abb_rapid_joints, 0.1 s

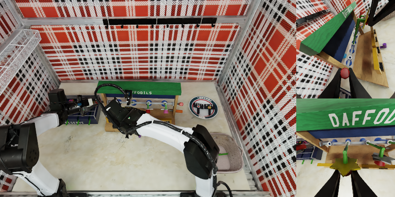R joints 57 106 89 -36 39 46, 345 26 208, 77 4 -63, -2 -100 -8, 24. L joints 5 98 53 15 64 65, 415 190 195, 46 -86 -22, -76 -26 -60, 19. Camera -130 -72 877, 64 1 -77, 0 -100 -1
T_ROB_R: MoveAbsJ [56.9,106.0,88.7,-36.1,38.8,45.8], vmax, fine, tool0;
T_ROB_R: g_MoveTo 23.8;
T_ROB_L: MoveAbsJ [5.4,97.6,53.3,14.7,64.3,65.1], vmax, fine, tool0;
T_ROB_L: g_MoveTo 19.4;

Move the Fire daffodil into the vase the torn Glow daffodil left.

T_ROB_R: MoveAbsJ [55.7,106.4,86.3,-32.4,37.8,43.7], vmax, fine, tool0;
T_ROB_R: g_MoveTo 0.0;
T_ROB_L: g_MoveTo 0.0;
